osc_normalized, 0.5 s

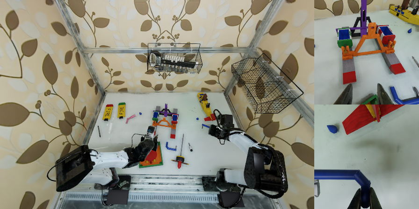R 305 -317 63, 50 8 -86, -27 -93 -24, 11. L 245 71 118, 83 -35 -43, -37 -93 5, 33. Camera -124 31 871, 64 3 -77, 2 -100 -2

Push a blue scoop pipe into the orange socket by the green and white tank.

[0.159, 0.267, 0.116, -0.102, -0.260, 0.491, 1.00, -0.003, 0.001, -0.006, -0.001, 0.002, -0.002, 0.33]
